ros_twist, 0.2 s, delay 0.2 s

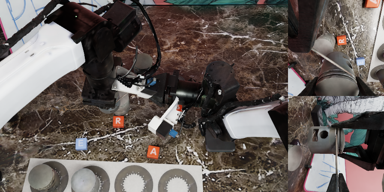R 332 26 155, 17 99 -1, -6 2 100, 2. L 309 101 159, 9 3 -99, -99 12 -9, 57. Camera 5 0 713, 48 2 -88, 1 -100 -2

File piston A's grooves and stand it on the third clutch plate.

right_twist: {linear: {x: -0.003, y: 0.002, z: 0.000}, angular: {x: 0.00, y: 0.00, z: 0.00}}
right_gripper: {position: 0.000}
left_twist: {linear: {x: 0.003, y: 0.002, z: 0.000}, angular: {x: -0.01, y: 0.02, z: -0.01}}
left_gripper: {position: 0.017}
